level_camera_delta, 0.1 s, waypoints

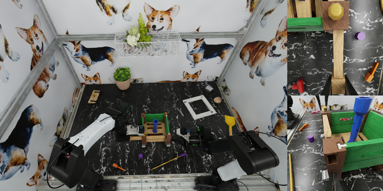R 156 820 354, -94 31 15, 16 1 99, 0. L -98 779 348, 23 97 -1, 2 -1 -100, 18. Camera 891, -1 76 64, 100 1 0

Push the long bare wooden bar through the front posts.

R500501499500499500500 L501499501501500498497
